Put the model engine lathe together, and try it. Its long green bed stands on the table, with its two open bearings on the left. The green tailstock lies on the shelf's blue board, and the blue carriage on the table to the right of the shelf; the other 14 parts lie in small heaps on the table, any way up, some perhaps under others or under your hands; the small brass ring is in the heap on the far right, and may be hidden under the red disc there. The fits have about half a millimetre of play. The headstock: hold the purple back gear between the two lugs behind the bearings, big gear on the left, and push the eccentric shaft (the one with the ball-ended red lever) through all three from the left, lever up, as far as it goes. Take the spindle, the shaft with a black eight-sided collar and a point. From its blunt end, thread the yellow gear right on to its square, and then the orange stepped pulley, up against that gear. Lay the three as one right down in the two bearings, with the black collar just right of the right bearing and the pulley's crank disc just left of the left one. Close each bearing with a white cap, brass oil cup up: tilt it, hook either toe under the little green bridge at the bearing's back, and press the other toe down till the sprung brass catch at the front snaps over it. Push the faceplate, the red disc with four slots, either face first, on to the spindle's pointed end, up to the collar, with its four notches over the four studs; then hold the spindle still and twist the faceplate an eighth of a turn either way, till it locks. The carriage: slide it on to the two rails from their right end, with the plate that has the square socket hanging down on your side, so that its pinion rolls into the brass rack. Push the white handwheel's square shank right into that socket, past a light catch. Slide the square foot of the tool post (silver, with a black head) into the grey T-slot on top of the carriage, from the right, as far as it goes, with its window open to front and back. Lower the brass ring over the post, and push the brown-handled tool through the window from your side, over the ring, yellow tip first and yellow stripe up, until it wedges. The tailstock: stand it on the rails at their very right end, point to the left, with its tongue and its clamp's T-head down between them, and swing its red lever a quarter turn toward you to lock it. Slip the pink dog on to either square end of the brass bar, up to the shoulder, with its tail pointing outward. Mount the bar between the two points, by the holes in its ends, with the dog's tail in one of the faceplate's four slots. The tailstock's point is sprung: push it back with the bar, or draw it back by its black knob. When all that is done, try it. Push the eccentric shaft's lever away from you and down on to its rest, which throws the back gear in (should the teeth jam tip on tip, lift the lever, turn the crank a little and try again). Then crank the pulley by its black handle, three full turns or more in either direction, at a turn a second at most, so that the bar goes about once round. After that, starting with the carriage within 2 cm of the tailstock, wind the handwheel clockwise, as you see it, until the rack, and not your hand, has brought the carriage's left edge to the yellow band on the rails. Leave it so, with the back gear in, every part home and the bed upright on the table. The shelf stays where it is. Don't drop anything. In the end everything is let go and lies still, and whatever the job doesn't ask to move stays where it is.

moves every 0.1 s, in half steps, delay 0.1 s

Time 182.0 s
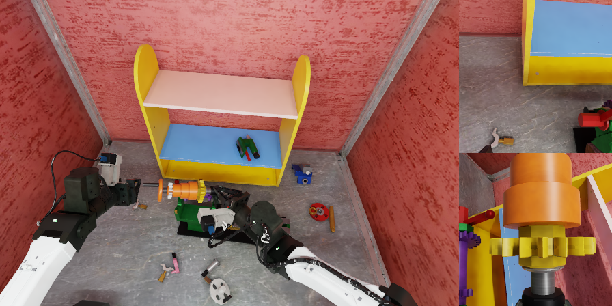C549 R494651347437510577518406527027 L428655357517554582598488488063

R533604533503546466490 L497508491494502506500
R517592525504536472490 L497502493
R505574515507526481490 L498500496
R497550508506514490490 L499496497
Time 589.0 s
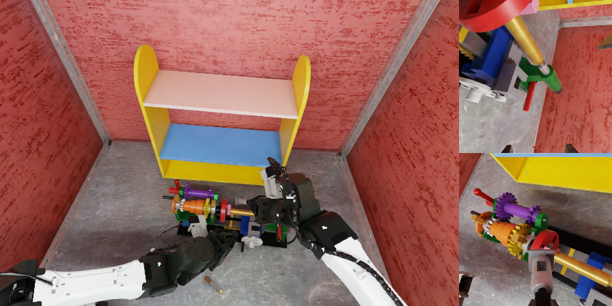C549 R520653337447564555585542532011 L510673321568542561536409522036

R536512471475512487490 L518574479492506509500
R531512475479510489490 L512574481491504511500
R537520469473514483490 L507548485493504507500
R544524464468516479490 L505518492
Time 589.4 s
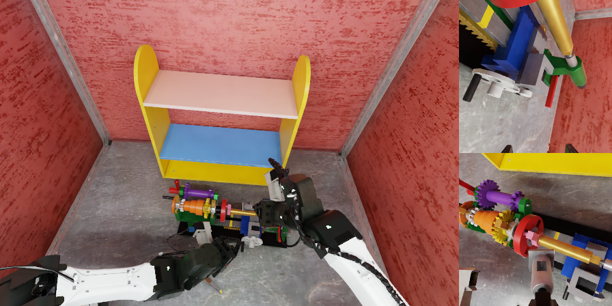C549 R525655334455572552589538524011 L511683319566548558543413524036

R551530461461518475490 L506504494
R555542459458518473490 L506504494
R562554459452518471490 L503504495
R566558457452518471490 L503504495
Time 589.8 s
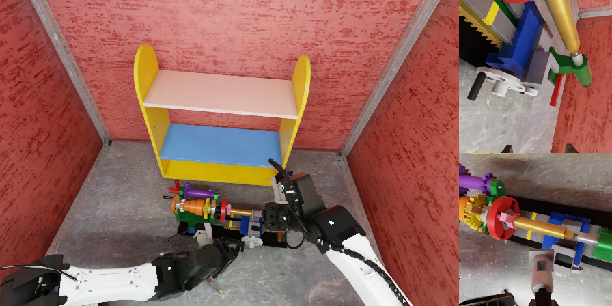C549 R532659330468584545595530512011 L512683318566548557542413524036

R566558464452522474490 L503504495
R565560468452524474490 L502506497
R556562486453526473490 L501506498
R546564503453526470490 L498506499
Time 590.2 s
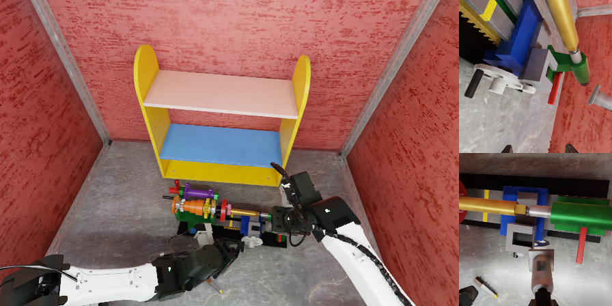C549 R541668328484594531598518496011 L512683318567547557541412524036

R517558514460518474490 L498504499
R499548513465512480490
R488534507474508485490
R484524502477504488490
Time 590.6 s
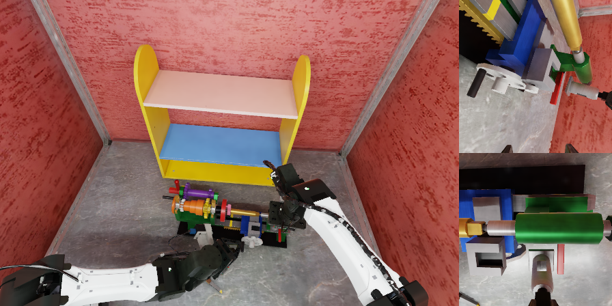C549 R543676333497598518599506488011 L512684318567548557542413525036

R486518496479504491490
R488514490481502493490
R487510482483500494490
R485508479484498495490
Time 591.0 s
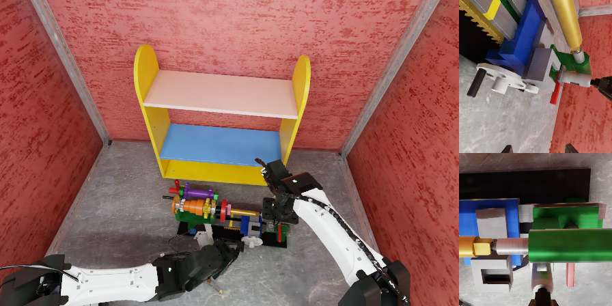C549 R540678336499599516599503487011 L512684318567548557542413525036

R485508479484498495490
R487508480483498494490
R487508482484500495490
R493508481484500495490
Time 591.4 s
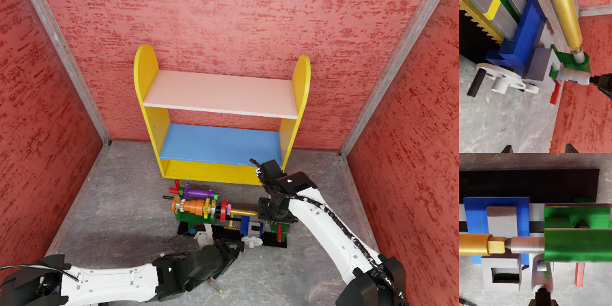C549 R537678336499599516599503490011 L512684318567548557542413525036

R500508478484502495490
R501506479484502495490
R501508479484502495490
R501508479484500495490
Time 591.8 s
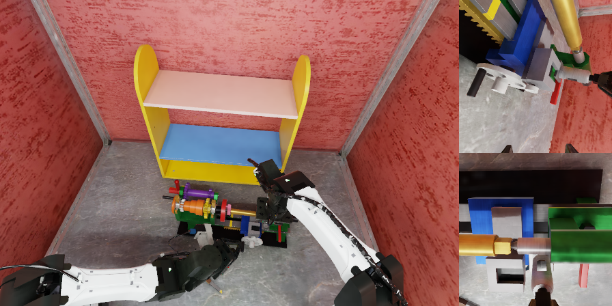C549 R536678336499599516599503490011 L512684318567548557542413525036

R502508478484500495490
R504508479486500496490
R505504482488500497490
R503502485491500499490
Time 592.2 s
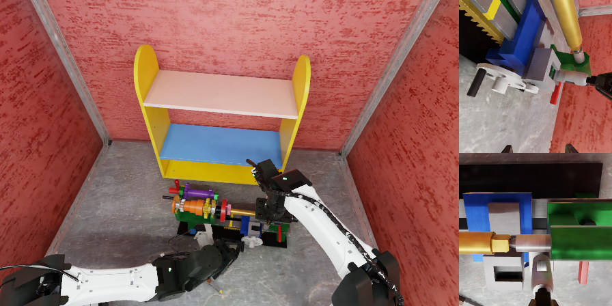C549 R536679335501599512599501490011 L512684318567548557542413525036

R501500491
R499502494
hold
hold
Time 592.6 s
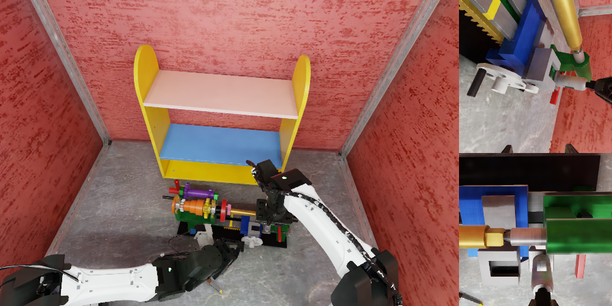C549 R537678334501600510599500489011 L512684318567548557542413525036

hold
hold
hold
hold
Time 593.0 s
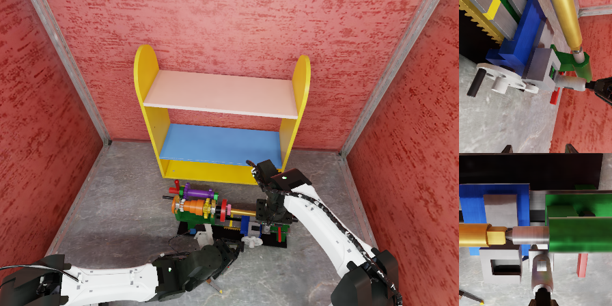C549 R536678334501600509599500489011 L512684318567548557542413525036

hold
R498498499500502500490
R497498498497504501490
R497498498
R496498500
R498496499
R498496499
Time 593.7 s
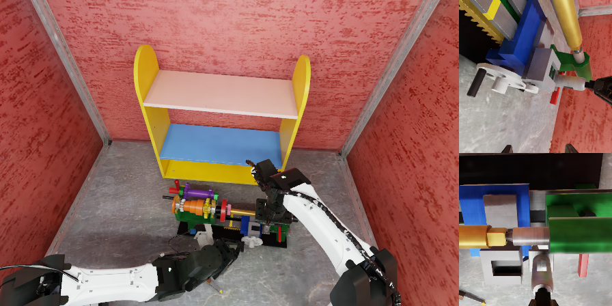C549 R536679334501600508599500488011 L512684318567548557542413525036

hold
hold
hold
hold
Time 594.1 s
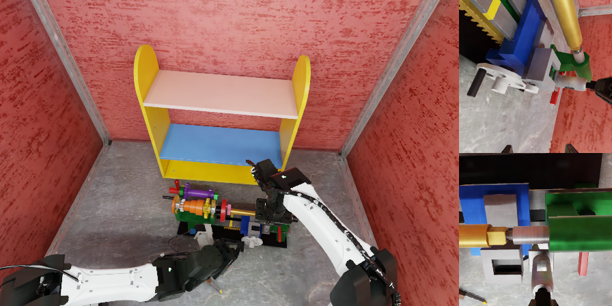C549 R536678334500600508599501488011 L512684318567548557542413525036

R498498499
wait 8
R497498501
R493498500
R491498499
R490502501
R496504500
R497504501
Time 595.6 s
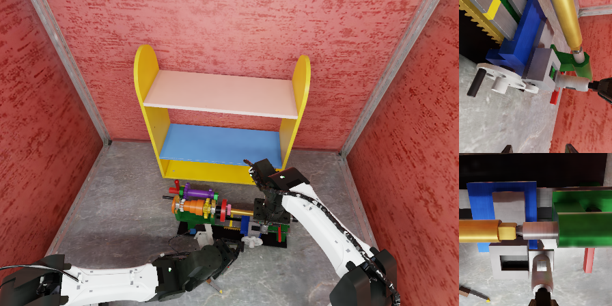C549 R534677333500600509599501488011 L512684318567548557542413525036

R499504502
R499504502
R499504502
R499504502
R499504502
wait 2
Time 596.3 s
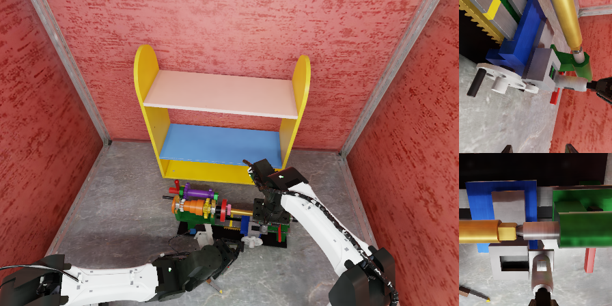C549 R534678333500600508599501488011 L512684318567548557542413525036

R497500501
R496500500
R493500500
R492500502
R489500502
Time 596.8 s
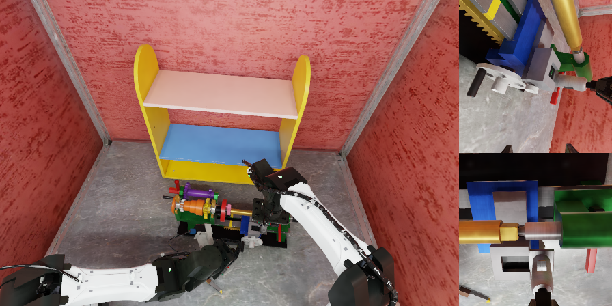C549 R534678334501600508599500488011 L512684318567548557542413525036

R487500501501500503490
R493500500
hold
hold
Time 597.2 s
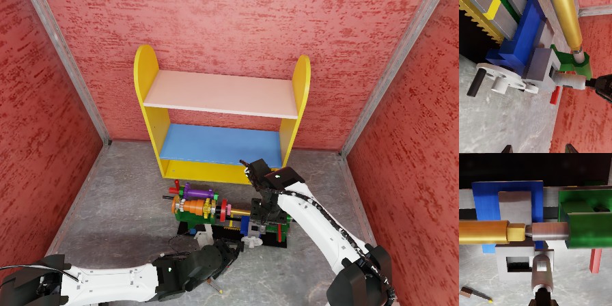C549 R532678334501600508599500488011 L512684318567548557542413525036

hold
R494502501
R491504503
R485504505
R480504506501500503490
R478502505
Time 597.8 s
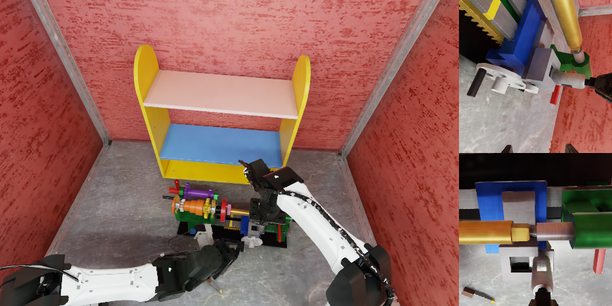C549 R531678334500600508599501488011 L512684318567548557542413525036

R478502505
R481502504
R481502504
R481502504
